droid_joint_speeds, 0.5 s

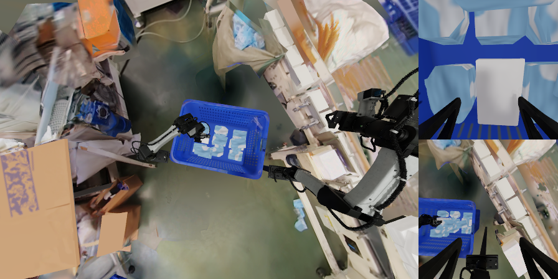R joints -12 76 99 -84 -5 -11, 272 -473 1184, 49 -1 -87, 0 -100 1, 94. L joints -44 184 80 27 11 48, 217 177 481, 3 -28 -96, -100 5 -4, 93. Camera 55 0 1753, 11 8 -99, 13 -99 -7

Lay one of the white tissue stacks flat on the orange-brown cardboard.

[0.00, 0.00, 0.00, 0.00, 0.00, 0.00, 0.00, 0.01, 0.01, -0.01, 0.03, 0.00, 0.01, 0.00]
